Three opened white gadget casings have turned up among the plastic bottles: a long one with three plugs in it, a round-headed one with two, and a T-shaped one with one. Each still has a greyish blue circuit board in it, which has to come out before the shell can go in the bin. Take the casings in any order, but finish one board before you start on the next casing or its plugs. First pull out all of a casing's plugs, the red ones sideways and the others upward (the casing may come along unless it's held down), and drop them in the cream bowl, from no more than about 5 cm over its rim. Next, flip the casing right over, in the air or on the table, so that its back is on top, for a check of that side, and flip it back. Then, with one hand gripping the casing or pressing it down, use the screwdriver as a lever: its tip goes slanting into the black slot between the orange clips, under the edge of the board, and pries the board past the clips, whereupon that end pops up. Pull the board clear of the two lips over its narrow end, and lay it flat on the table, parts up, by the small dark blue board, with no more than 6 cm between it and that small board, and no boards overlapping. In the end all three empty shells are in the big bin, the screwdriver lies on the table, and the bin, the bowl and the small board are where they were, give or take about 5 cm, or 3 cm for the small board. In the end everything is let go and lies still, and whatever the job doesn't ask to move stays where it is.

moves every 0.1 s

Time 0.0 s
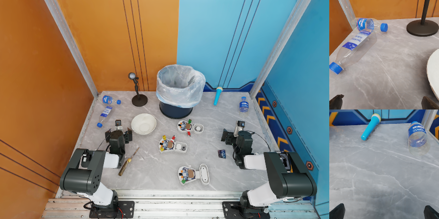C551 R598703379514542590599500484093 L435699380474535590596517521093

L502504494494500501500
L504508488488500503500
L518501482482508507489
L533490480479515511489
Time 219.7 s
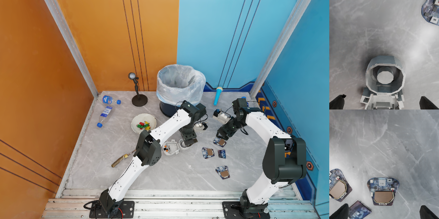C551 R580699373476594522571502570083 L530704364500600501531501405089

R503497501 L500504501
R503498502 L500504501
R503498502 L500504501
R503497502 L504508505502500498500
R503497502 L509513509504500496500
R503498502 L507522507504500496500
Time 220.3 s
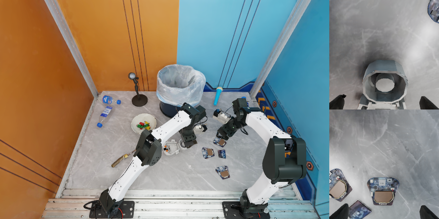C551 R580699373476594522571502570083 L530710364498600500531501405089

R503498501 L508519507505501495500
R503498501 L505513505505501495500
R503498501 L505505505505501495500
R503498501 L504498504505501495500
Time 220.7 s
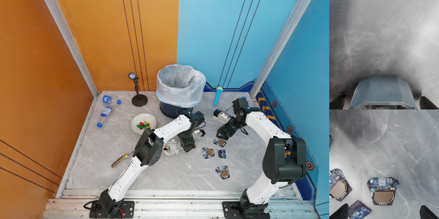C551 R580699373476594522571502570083 L529718363497600499531500405089

R503498501 L500500500500500500500
R503498501 L500500500500500500500
R502498501
R501498501
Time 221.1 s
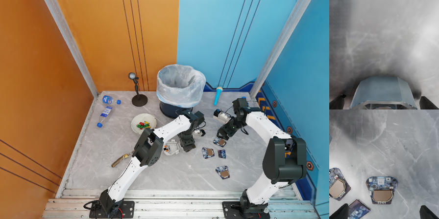C551 R580699373477595523571501570083 L530718363498600500531501405089

R501498501
hold
L500500500
hold
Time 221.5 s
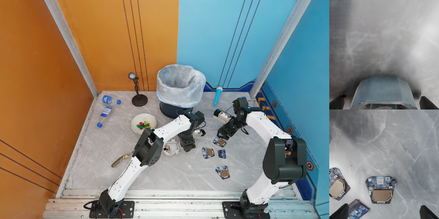C551 R581699374477595523571500570083 L530718363497600500531501405089

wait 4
L501500501501500499500
hold
L501500501502500498500
L501500501502500497500
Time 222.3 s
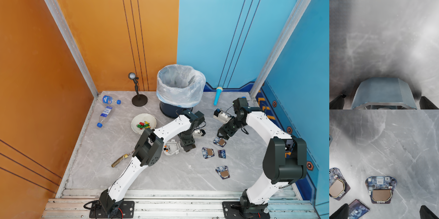C551 R581699374477595523571500570083 L530718364498600500531501405089

L500499501502500497500
L500497501502500497500
L500497501501500498460
L498497499500500499460
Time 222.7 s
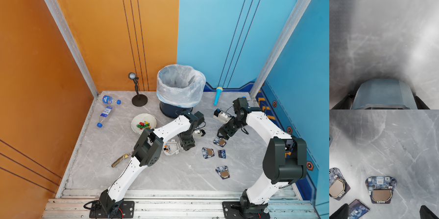C551 R581699374477595523571500570083 L530718364499600501531502405067

L498497499500500499460
L497497498500500499460
L497497499500500499460
L497497499500500499460
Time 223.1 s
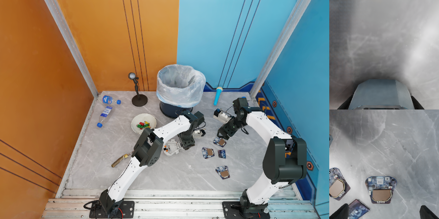C551 R581699374477595523571500570083 L530718364499600501531502405062

L497497499
L498497499
L498497498
L498497498
L498497499
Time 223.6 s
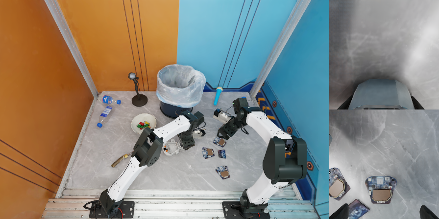C551 R581699374477595523571500570083 L530718364499600501531502405062

L498497499
L498497499
L499497499
L499497499
L499497499
L498497499
L498497499
L499497499
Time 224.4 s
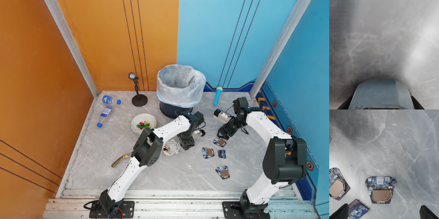C551 R581699374477595523571500570083 L530718363499600501531502405062

L499497499
L499497499
L497490497499501500490
L494483494
L496465496500500499490
L497448498502499497490
L503424514511494488490
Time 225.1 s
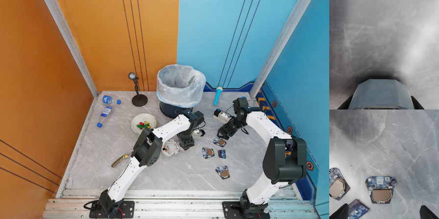C551 R581699374477595523571500570083 L529714363498600500531501405062

L510408530519490479490
L505391545527483470490
L499381560532477463490
L485380562534473461490
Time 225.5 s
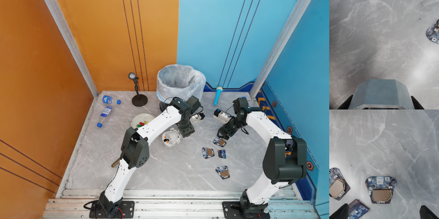C551 R581699374477595523571500570083 L528687373520595522547511412062

L477381559534473460490
L471383547533475461490
L468380540534477461490
L463375530536478461490
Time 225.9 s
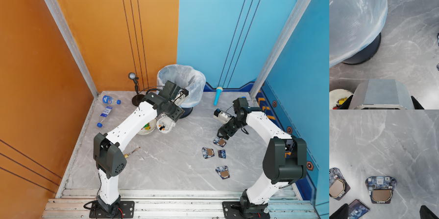C551 R581699374477595523571500570083 L515659383537577552571513431062

L459370523538479460490
L455367514540482460490
L453363509543483460490
L466366515546488463490
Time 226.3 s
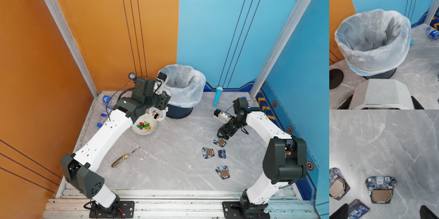C551 R581699374477595523571500570083 L501635385543550575585506448062

L480368522549491465490
L503384539548495470490
L516401550546498475490
L526429565538498481490
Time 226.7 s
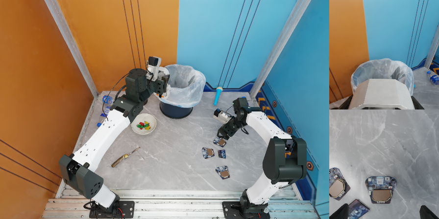C551 R581699374477595523571500570083 L499611394545511589589501455062

L530445571531498484490
L529455569526499487490
L526456566524499488490
L521462555521499490490
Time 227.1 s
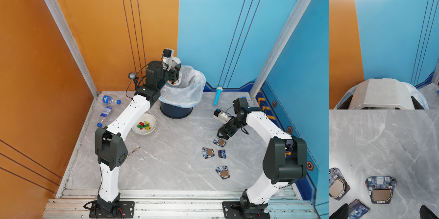C551 R581699374477595523571500570083 L515617424545499589589500455062

L517471547517499491490
L510486532512499494490
L506497523507499497490
L502508516503499499490
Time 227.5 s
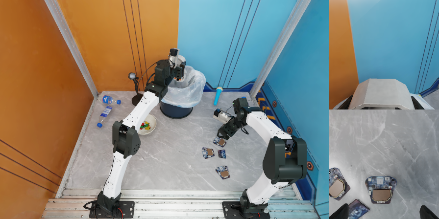C551 R581699374477595523571500570083 L521626437545499589589500455062

L501509515502499499490
L500506513502499499490
L500502512503499499490
L498488509506499497490
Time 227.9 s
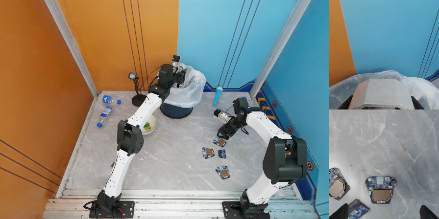C551 R581699374477595523571500570083 L523640441545510589589501455062

L496475506509499495490
L495464503512499494490
L494458501513499494490
L493456501513499494490
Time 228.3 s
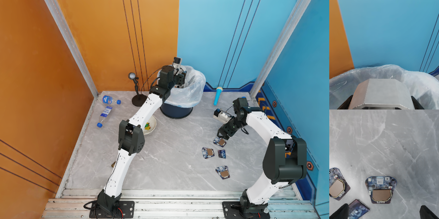C551 R581699374477595523571500570083 L524644442545513589589500455062

L493456501513499494490
L494456501513499494490
L494458501513499494490
L494460501513499494490
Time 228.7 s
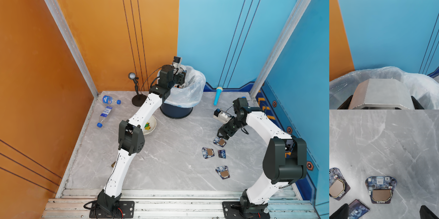C551 R581699374477595523571500570083 L524642442545512589589500455062

L494462501513499494490
L494462501513499494490
L494462501512499494490
L494462501513499494490
L494462501513499494490
L494462501513499494490
L494461501513499494490
L494461501513499494490
L494462501512499494490
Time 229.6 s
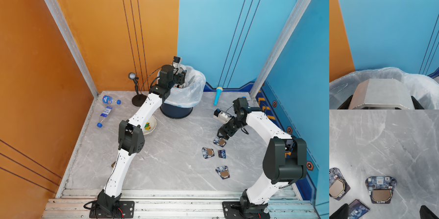C551 R581699374477595523571500570083 L524642442544511589589500455062

L495463501512499494490
L495463501512499494490
L495463501512499494490
L495463500512499494490
L495463500512499494490
L495465500511499495490
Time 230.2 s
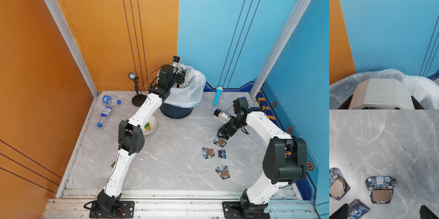C551 R581699374477595523571500570083 L523641442544510589589500455062

L496468500510499495490
L496469500510499495490
L496468500510499495490
L496468500510499495526
